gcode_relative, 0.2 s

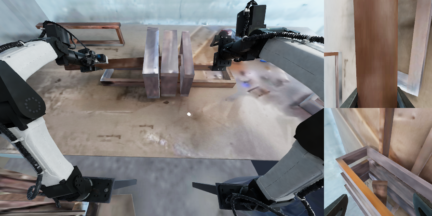R 538 -203 209, 69 27 -68, -70 -2 -72, 88. L 558 365 140, 61 -33 -72, -78 -8 -62, 46. Camera 50 3 550, 51 3 -86, 4 -100 -1

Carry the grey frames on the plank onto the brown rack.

T1 G91 G1 X-2.2 Y-4.4 Z4.3 A-0.1 B-0.1 C-0.1 S88.5
T2 G91 G1 X-4.8 Y20.7 Z-1.6 A0.0 B0.9 C0.9 S0.0
